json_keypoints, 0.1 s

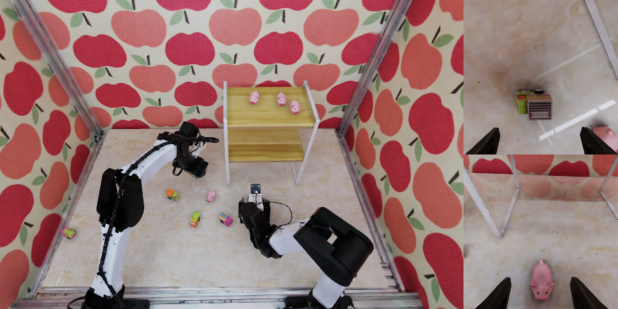R 342 -123 62, 90 2 -44, 3 -100 0, 63. L 481 98 67, 26 -16 -95, -47 -88 2, 83. Camera -110 -40 890, 63 -1 -78, -2 -100 0
{"right": {"points": [234.6, -126.1, 115.4, 341.2, -81.9, 62.5, 343.3, -164.6, 62.4]}, "left": {"points": [450.0, 117.5, 181.2, 456.5, 52.5, 68.1, 504.9, 143.8, 65.7]}}

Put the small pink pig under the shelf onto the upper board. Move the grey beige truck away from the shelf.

{"right": {"points": [232.4, -128.1, 110.0, 338.4, -84.3, 55.1, 340.3, -168.2, 56.1]}, "left": {"points": [453.0, 119.4, 183.5, 464.1, 55.6, 70.0, 510.3, 148.2, 69.6]}}
